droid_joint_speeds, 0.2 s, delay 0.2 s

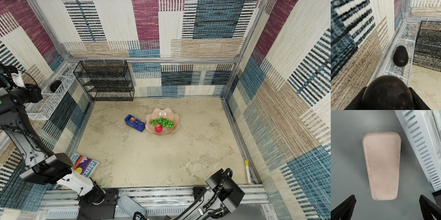R joints 123 100 75 -67 0 68, -166 -46 100, 1 -2 -100, 82 -57 2, 92. L joints 40 95 128 -59 15 16, 361 548 469, 82 37 -43, 34 -93 -15, 57. Camera -123 -60 895, 64 0 -77, -2 -100 -1

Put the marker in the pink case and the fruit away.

[-0.01, 0.18, -0.25, 0.42, -0.01, 0.00, 0.00, -0.02, -0.10, -0.38, 0.14, -0.04, 0.06, 0.46]
